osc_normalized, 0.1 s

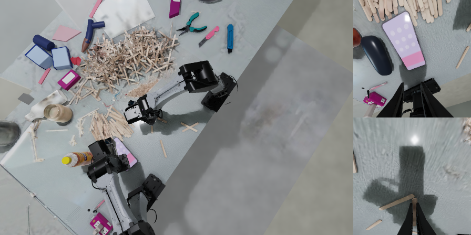R 188 -20 24, -1 0 -100, 16 -99 0, 8. L 161 241 109, -2 1 -100, -57 -82 1, 34. Camera 4 45 1093, 8 -12 -99, -81 -58 0

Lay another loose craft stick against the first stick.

[0.000, 0.001, -0.002, 0.000, 0.000, 0.000, 0.91, -0.001, 0.004, 0.001, 0.000, 0.000, 0.000, 0.29]
